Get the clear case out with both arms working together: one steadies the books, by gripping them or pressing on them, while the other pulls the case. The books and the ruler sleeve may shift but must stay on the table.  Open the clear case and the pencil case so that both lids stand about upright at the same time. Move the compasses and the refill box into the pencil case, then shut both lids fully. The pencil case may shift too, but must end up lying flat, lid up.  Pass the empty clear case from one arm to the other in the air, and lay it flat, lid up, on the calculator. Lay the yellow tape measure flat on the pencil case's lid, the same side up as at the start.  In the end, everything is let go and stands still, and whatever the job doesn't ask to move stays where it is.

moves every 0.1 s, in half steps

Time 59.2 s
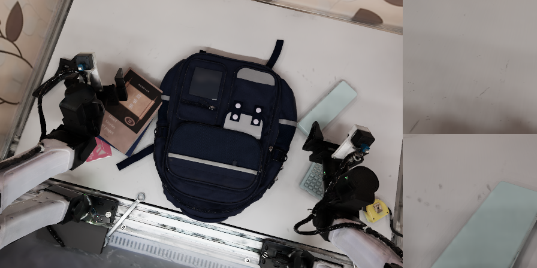C580 R585666284520532592597509476093 L432664324495543590600506502094

R494496499489508505495
R485492499478518510495
R480482503470524513492
R484480504467530516492
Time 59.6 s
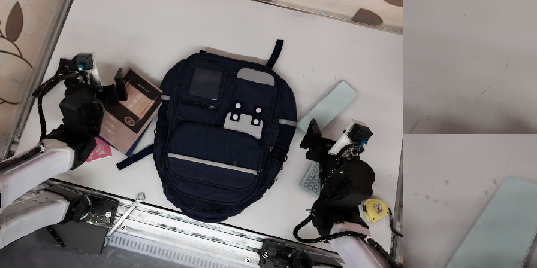C580 R582662286523539589595511471084 L432664324495543590600506502094

R492500494457536519492
R493518481451538518492
R492516477449538519492
R492508475453538518492
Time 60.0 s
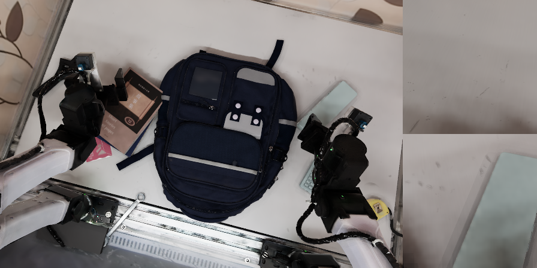C580 R578661287530558576589512456073 L432664324495543590600506502094

R490504476453538518492
R489508474452538516492
R487508470450538516492
R486504468452538516492
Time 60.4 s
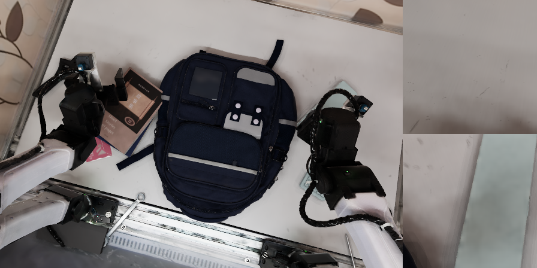C580 R575659288534574558580510440061 L432664324495543590600506502094

R486502466452536516492
R485500465452536514492
R493502463463528509492
R497504464474518504494
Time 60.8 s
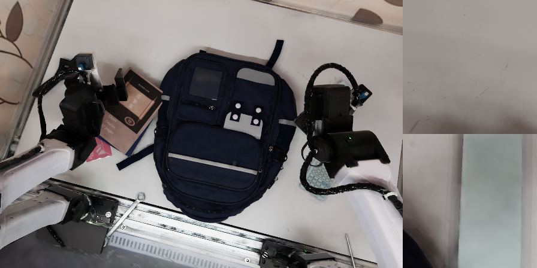C580 R572659287535585539570504429050 L432664324495543590600506502094

R503506462484510500500
R502502475489506499500
R502498485493504498500
R501496489493502498500
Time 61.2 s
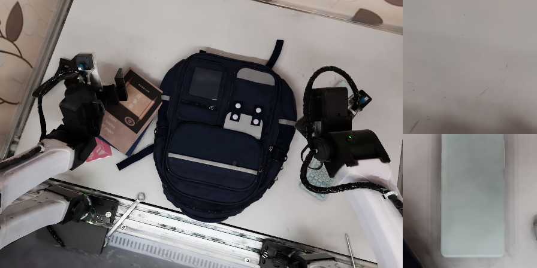C580 R573660284535587534568501426048 L432664324495543590600506502094

R501494494
R500494498
R502496500
R502500500
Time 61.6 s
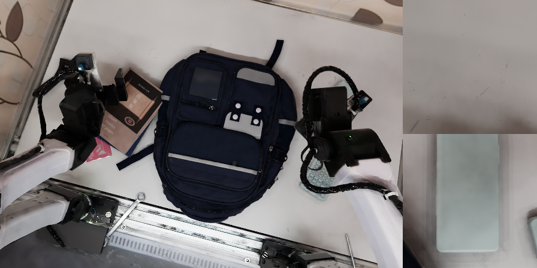C580 R573659283536587532567499426048 L432664324495543590600506502094

hold
hold
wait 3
R516520517
R530542532
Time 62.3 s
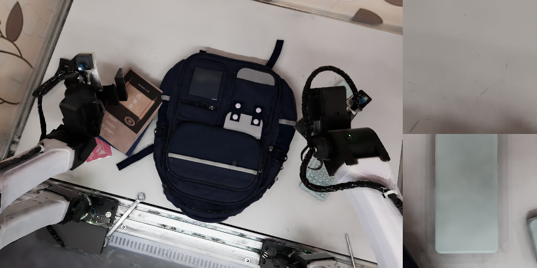C580 R573660284537587532567499426048 L432664324495543590600506502094

R542556543
R547564550
R539560550505494503500
R530554546507492502500
